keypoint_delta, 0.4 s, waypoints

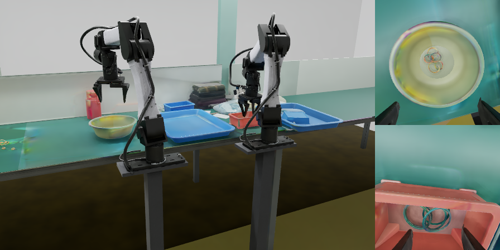R 287 401 1451, -3 99 11, 86 -3 50, 54. L -310 300 1301, 0 99 11, 100 0 0, 91. Camera 455, 0 30 95, 100 0 0

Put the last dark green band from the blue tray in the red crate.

R502420485467500479532500517 L500500500505500500496500500
